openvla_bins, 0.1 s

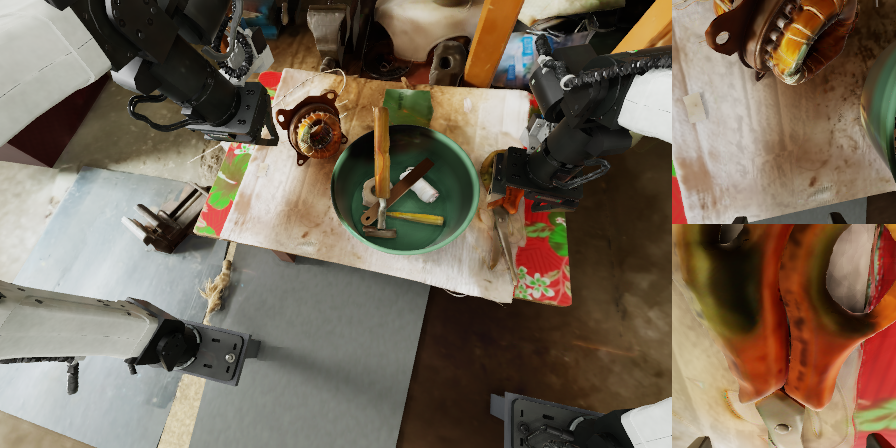R 294 -39 527, 2 40 92, 96 24 -12, 69. L -110 -128 470, 34 19 92, 91 18 -37, 37. Camera 877, -10 -37 -92

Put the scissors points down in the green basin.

128 129 130 128 128 128 191 128 128 128 128 128 128 99
